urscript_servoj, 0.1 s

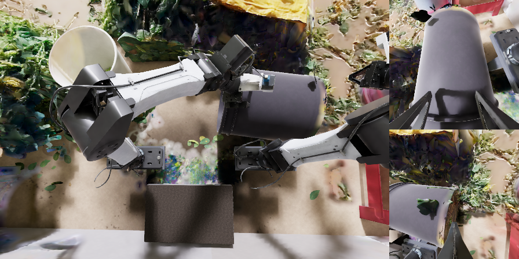R joints -57 101 82 -70 -27 -52, 241 -461 322, 38 24 -89, -3 -96 -27, 0. L joints -53 103 66 -19 26 41, 208 -160 284, -4 -66 -75, -98 16 -9, 79. Camera 1 -15 864, 15 5 -99, 1 -100 -5
servoj([-0.9934, 1.7715, 1.4287, -1.2257, -0.4627, -0.9140]) # right
rq_move(255) # right
servoj([-0.9181, 1.7926, 1.1463, -0.3335, 0.4505, 0.7105]) # left
rq_move(43) # left

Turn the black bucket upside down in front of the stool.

servoj([-1.0173, 1.7154, 0.9657, -0.2459, 0.2651, 0.6581]) # left
rq_move(42) # left
